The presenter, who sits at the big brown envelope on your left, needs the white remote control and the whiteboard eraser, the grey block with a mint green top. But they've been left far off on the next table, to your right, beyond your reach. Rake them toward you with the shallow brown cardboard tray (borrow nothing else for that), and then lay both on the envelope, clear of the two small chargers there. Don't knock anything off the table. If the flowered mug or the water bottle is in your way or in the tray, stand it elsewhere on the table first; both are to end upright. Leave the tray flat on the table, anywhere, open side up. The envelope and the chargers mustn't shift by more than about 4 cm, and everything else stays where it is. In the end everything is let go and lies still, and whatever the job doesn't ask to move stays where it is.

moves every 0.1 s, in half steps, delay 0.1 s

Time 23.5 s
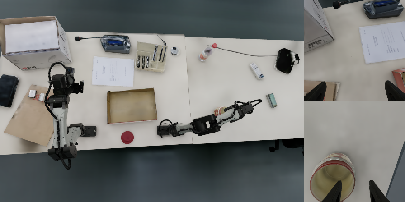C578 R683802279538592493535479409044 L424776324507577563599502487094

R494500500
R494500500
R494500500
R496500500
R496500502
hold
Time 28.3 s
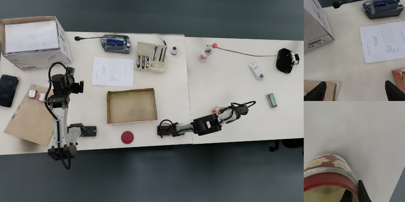C578 R677810280531595491539479410010 L424776324507577563599502487094

R461404584505494484491
R464412570505498482491
R468420564505500482491
R472422564505500480491
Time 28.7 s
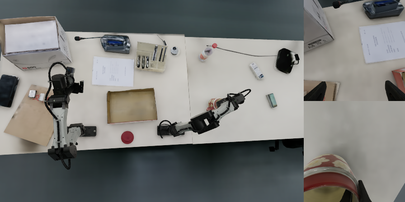C578 R668807294528596494546481413010 L424776324507577563599502487094

R476422567505500478491
R474424570506500476491
R473426572508500476491
R474430570508502476491
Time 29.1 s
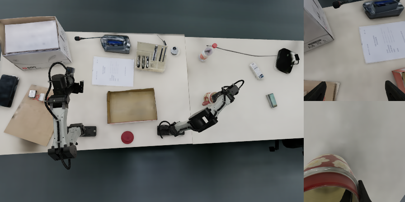C578 R660807306529596496551481416010 L424776324507577563599502487094

R474430570508502476491
R474434570507500478491
R474440570507500480491
R472446570505500482491
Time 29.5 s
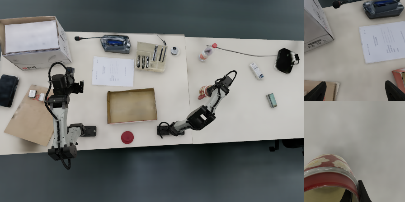C578 R651804317531595499554481418010 L424776324507577563599502487094

R470452570503500482491
R468458570503500484491
R466458570503500484491
R466454568505500484491
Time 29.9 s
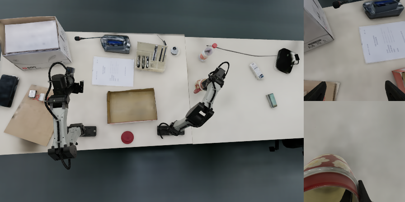C578 R642804328532595501558481421010 L424776324507577563599502487094

R466452568505500482491
R464452568505500484491
R462452568505498484491
R462454566507498484491
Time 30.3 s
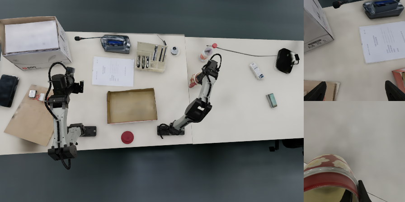C578 R633803340532595502562481424010 L424776324507577563599502487094

R458454563507498484491
R456454563505498484491
R458454565505498484491
R456458565507498486491
